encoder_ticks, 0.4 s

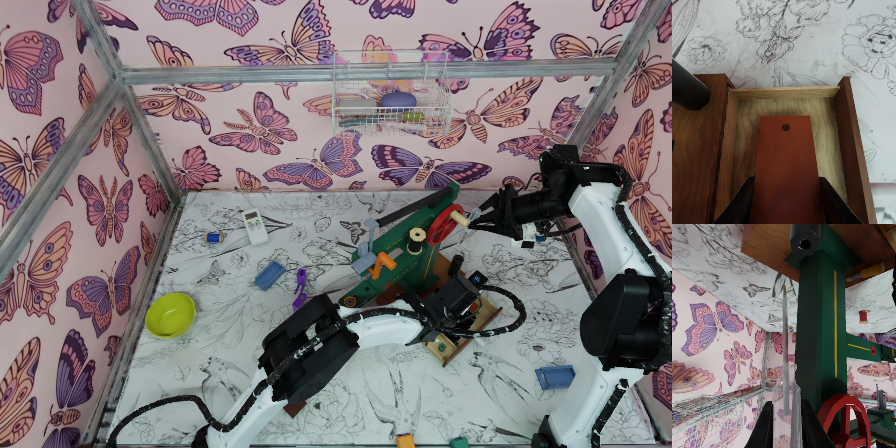R joints -6 110 106 -70 -50 105, 420 -212 246, 25 74 -62, -96 25 -8, 18. L joints -61 131 93 -9 -7 -5, 309 -198 53, 45 -53 -72, -78 -62 -3, 44. Camera -108 70 880, 64 1 -77, 0 -100 -2
1982,3298,3256,1255,1484,3242,18,1351,3534,3108,1948,1964,1990,44

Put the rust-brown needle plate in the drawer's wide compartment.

1987,3301,3222,1259,1501,3274,4,1353,3549,3126,1999,1968,1979,32
